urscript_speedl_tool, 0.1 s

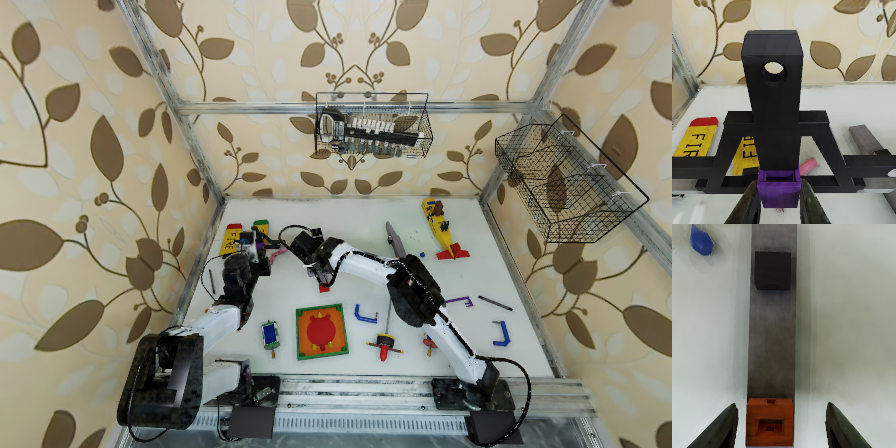R -64 821 500, -5 88 48, 99 -3 17, 55. L -256 709 494, 2 29 96, 100 0 -2, 24. Camera 871, -2 77 64, 100 2 0

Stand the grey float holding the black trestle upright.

speedl(in_tool([0.018, 0.107, -0.007, 0.04, -0.08, -0.01]), a=5) # right
rq_move(106) # right
speedl(in_tool([0.000, 0.000, 0.000, 0.00, 0.00, 0.00]), a=5) # left
rq_move(255) # left
